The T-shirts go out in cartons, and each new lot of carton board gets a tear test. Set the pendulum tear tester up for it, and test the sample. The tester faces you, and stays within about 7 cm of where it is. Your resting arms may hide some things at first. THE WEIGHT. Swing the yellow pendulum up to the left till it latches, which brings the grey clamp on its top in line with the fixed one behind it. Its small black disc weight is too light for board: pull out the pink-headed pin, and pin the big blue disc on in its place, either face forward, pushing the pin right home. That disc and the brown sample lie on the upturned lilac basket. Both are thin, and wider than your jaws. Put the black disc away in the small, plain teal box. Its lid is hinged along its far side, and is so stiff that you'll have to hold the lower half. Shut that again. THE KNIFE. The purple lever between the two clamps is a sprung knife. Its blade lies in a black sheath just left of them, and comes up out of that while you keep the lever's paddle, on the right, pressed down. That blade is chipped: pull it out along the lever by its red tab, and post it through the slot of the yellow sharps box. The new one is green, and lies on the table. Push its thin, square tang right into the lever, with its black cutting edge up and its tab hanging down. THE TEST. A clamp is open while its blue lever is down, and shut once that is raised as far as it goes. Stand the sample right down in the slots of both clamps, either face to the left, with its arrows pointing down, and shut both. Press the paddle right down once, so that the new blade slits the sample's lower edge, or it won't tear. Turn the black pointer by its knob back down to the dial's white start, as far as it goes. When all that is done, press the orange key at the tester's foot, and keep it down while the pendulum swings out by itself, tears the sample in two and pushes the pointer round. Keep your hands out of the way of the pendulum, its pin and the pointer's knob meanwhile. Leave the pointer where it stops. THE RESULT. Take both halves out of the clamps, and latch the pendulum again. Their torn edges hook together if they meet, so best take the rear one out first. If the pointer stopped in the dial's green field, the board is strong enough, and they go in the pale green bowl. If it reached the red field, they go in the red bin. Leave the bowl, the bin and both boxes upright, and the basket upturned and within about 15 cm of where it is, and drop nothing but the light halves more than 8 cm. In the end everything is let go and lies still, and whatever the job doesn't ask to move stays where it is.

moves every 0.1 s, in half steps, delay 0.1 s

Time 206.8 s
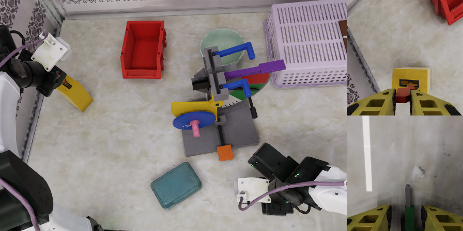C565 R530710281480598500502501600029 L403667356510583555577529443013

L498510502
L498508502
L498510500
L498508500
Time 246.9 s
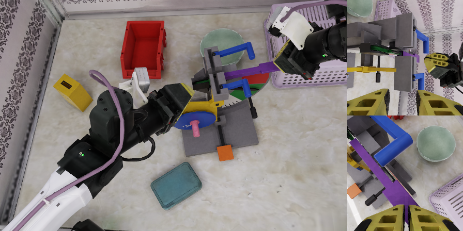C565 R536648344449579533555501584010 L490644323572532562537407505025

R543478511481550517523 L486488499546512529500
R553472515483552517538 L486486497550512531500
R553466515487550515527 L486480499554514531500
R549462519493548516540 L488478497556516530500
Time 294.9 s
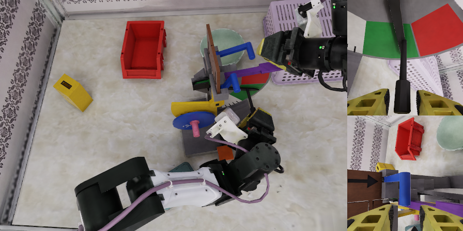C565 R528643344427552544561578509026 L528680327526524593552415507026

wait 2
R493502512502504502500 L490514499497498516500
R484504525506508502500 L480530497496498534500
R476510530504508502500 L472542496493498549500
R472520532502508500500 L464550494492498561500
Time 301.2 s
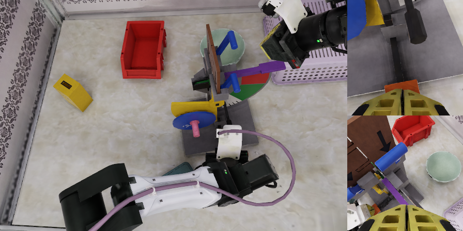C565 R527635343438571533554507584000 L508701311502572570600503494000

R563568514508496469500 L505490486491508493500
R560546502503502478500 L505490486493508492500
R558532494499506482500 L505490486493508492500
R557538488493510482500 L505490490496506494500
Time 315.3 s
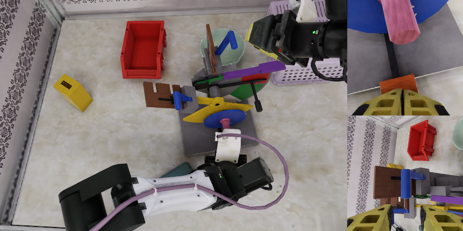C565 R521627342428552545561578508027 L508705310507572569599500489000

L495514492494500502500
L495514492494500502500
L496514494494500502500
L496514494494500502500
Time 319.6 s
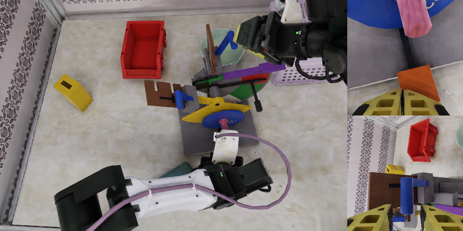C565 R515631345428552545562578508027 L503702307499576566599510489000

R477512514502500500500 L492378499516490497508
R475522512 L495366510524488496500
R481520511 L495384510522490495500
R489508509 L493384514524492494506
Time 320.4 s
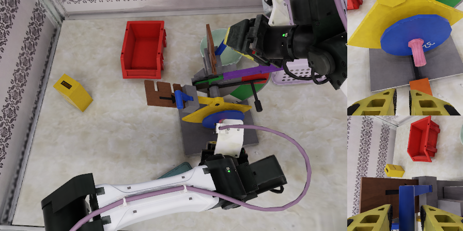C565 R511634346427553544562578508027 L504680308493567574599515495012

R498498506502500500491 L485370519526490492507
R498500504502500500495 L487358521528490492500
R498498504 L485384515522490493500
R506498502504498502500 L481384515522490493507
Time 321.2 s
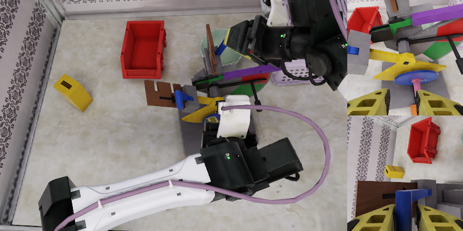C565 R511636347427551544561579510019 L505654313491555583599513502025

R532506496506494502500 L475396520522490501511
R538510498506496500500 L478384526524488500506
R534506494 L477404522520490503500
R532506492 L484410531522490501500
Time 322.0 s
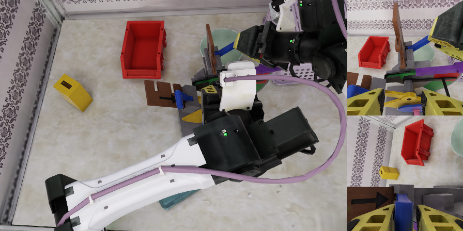C565 R516643350426551545561579511019 L505633321487542590599511509035

R525504490508496501500 L506422562527494480500
R529502476498496498506 L499444540519494481500
R532498464490496497506 L491464517509494483500
R531498460488498495500 L488472505505494486500
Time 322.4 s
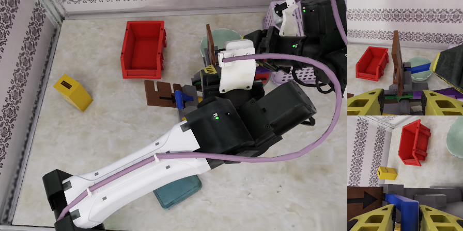C565 R518647350426550545560579511023 L506629328487537592599507512035

R535488460492498497500 L488474503505494488500
R536480462 L488474503505494488500
R534472468 L488474503503494490500
R530468468502498500500 L488472501503496490500
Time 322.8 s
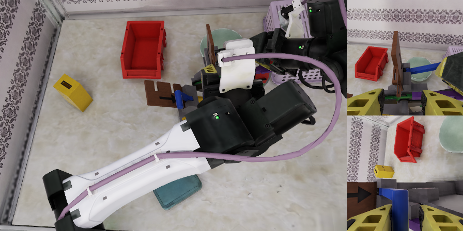C565 R522647348428553544562578507025 L506629329486537592599506512035

R528468470 L488472501505496490500
R526466470 L488474501505496490500
R526468470 L490476499503496492500
R522470470504496500500 L490476499503498492500
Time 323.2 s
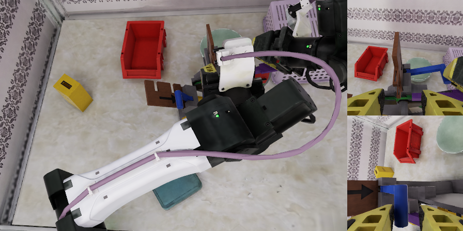C565 R524646347428553545562578506025 L506628329486536592599504513035

R518470473 L492482499
R516472473 L492494499
R512476473 L494494498
R512478475 L494494498
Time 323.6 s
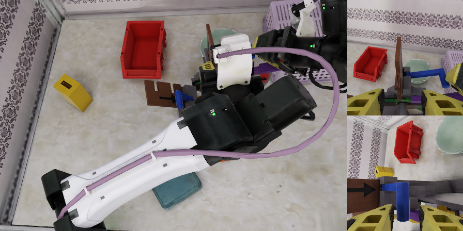C565 R525644347428553546562578507025 L505626329486536592599501514035

R512480475 L496498498
R512480475
R509480477 L500506500
R503488484 L502506502
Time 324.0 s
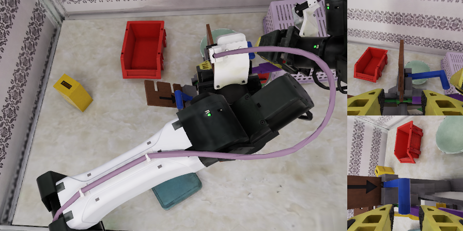C565 R527642345429552546562578508025 L504625329487536592599500514035

R499500492 L502502502
R498508498
R500506500
R500506502
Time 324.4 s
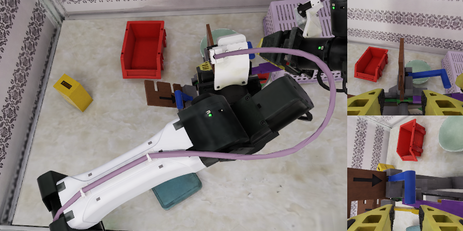C565 R527641343427552545562578509025 L504626329486536592599501514035

R500506504
R500504504
R500504504
R500504504
R498504504
R498504502
R498504502
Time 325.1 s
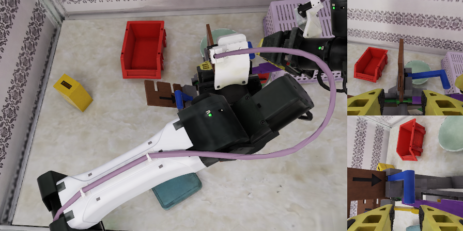C565 R527641343427552545562578509025 L504625329487536592599501514036

R498504502
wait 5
L509502515502502498500
L516502533504506496500
L513508543502506496500
L507514546500506498500
L507512542500508496500
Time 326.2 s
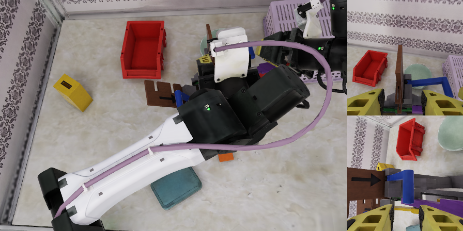C565 R527641343427552545562578509025 L504626334485533593599501515036

L506516538498508496500
L508514536498508494500
L508508532497508492500
L512508525497510492500
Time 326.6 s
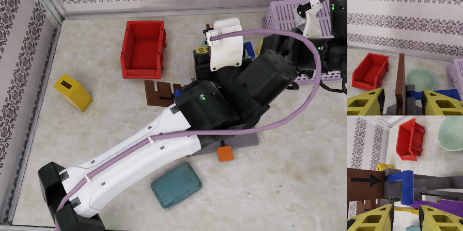C565 R527642344427552545562578509025 L502628341484533593599502516036

L509514517496508494500
L509514511496508496500
L507514510496506496500
L505516510496506496500
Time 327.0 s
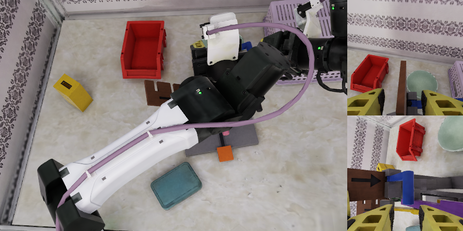C565 R527641344427552545562578509025 L501629344483533593599502517036

L503516510494504496500
L503516508494504496500
L506512506496506496500
L510512501496506496500
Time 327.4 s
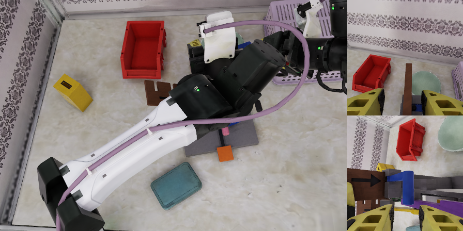C565 R527641344427552545562578509025 L499630346482533593598503519036

L512512499496508496500
L512508499496508496500
L512508499496508496500
L512506499496506494500
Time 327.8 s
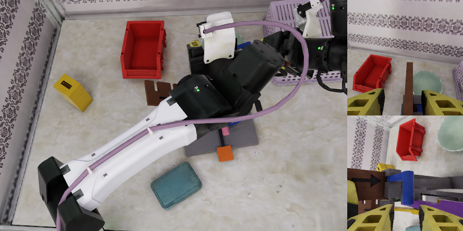C565 R527641344427552545562578509025 L499631346482533593598504518036

L510504499496506494500
L508502499498504496500
L504500500
hold
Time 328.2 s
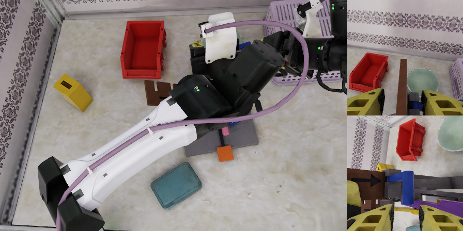C565 R527641344427552545562578509025 L501632346484535592599503516036

hold
hold
hold
hold
L498498500500500498464
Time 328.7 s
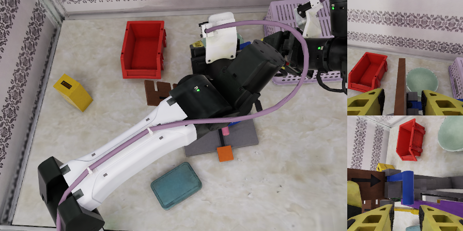C565 R527641344427552545562578509025 L501632346485535592599502515036

L498498498500500500464
L500498498500500500486
hold
hold
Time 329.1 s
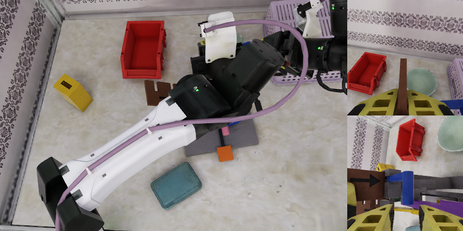C565 R527642344428552545562578509025 L501632346486535592599501515005

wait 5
L498492500
L498480500
L498470500
L498464500
L500468502
L500474502
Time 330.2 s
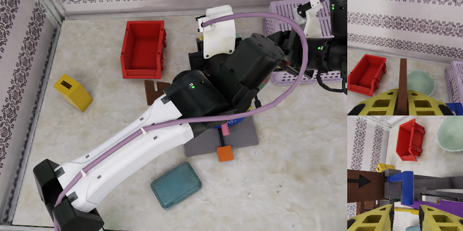C565 R527642344428552545562578509025 L501627345487535593599499515005

L502478504
L506486506498498506496
L509502509496498506496
L511516509497498508496
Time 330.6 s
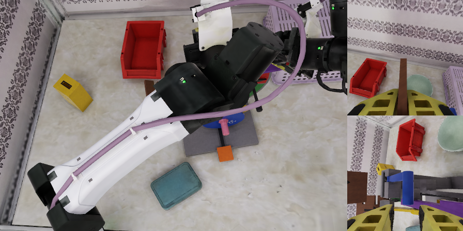C565 R527642344428552545562578509025 L500619345487534593599497515005

L511522509497498508496
L511520511496498506496
L511518511
L513518511
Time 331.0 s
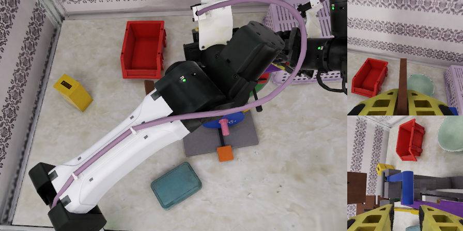C565 R527642344428552545562578509025 L500620345487535593599499515005

L509516509
L504508506
hold
L498492500
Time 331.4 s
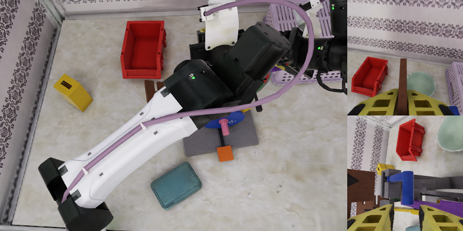C565 R527642344428552545562578509025 L501623346486536592599502515005

L498496500
hold
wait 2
R518496475496494500500 L493490516500510498496
R535492450494490500500 L488480533502520498496
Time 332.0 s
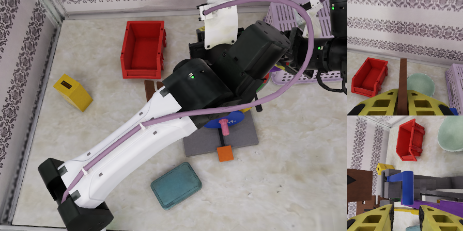C565 R527642344428552545562578509025 L501622346485535592599501515005

R536492444492488501500 L488478535502524496496
R537486449506498494500 L486476537505538490496
R527476460523506486500 L490470539511552479496
R517484459529514480500 L479482541509558479496
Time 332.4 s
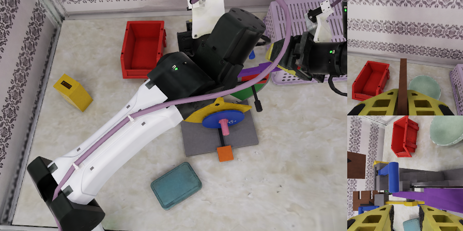C565 R533644340429555544563577505025 L495624353490537592599503510005

R510486465536520476500 L475486544509562481496
R502486474534518476500 L490486533509560485496
R500490472533520478513 L496494526507558488496
R504494470531522478513 L495496522507556488496
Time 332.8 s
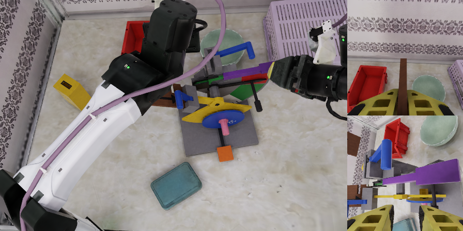C565 R533646333438558553572569509028 L484629362507541591600498494005

R503502458530524476507 L481502523507552488496
R506490472527520482500 L495488510511544489496
R508488475527522484500 L497484512515536485496
R510492473529524482500 L493480516517530481496
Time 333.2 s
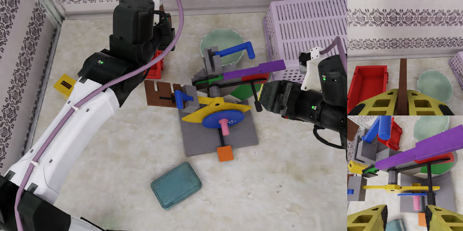C565 R530650325448559561580559511037 L475636368518545588598494482005

R509502459529526480500 L482486525517524479496
R506494466525520484500 L479480523517518483496
R507490478527520486500 L488486529521516479496
R501494484529520486500 L492498537520514473496
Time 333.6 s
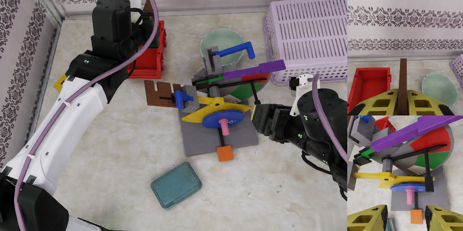C565 R528654317457559569587548512037 L467638373523542588597488480005

R494506476531520484500 L485512547520510469496
R495496484527516490500 L493508541518508473496
R496494496530516492500 L499516540518506471496
R492496503532514492500 L501518542520504467496
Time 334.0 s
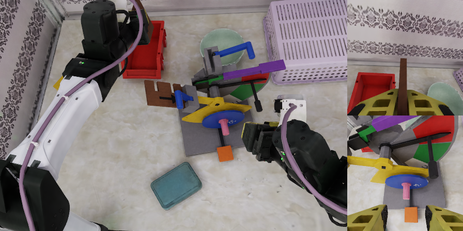C565 R524659311465557574591538514037 L460643379523537590596479483005

R480510499533512488500 L491528551520500465496
R484506499525508490500 L494518538518502471496
R483512511525510488500 L500520536518504471496
R481514519529510486500 L506518536520506469496
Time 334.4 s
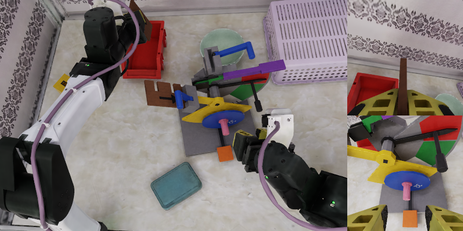C565 R520664309469551580594531516037 L456652386521533592594468489005

R471530520531508482500 L501532544520504467496
R479522513525504484500 L502530532516506473496
R481522519527508484500 L505536520509508481496
R479524523529510484500 L509534511505508490496
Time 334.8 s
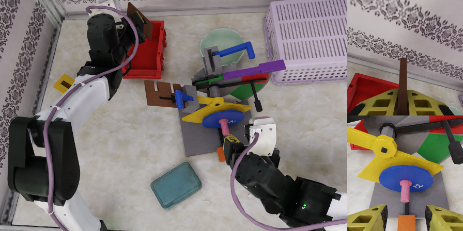C565 R515672311475547585596521517037 L453661393520529594590458494005

R475538520527510480500 L509536509504510494496
R483546515523508476500 L508542503498510498496
R491534513521508481500 L508536495496510502496
R495524512517506483500 L511522491498512504496
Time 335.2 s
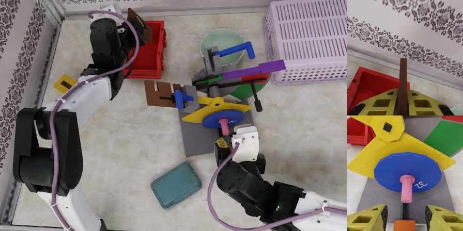C565 R511683313481543588598509517037 L451667395519531593590456497005

R497520508513506485500 L513522489498512504496
R500516502507504488500 L513522489498512504496
R504514498503502490500 L513520489498512504496
R506510496499500490500 L513520489498512504496
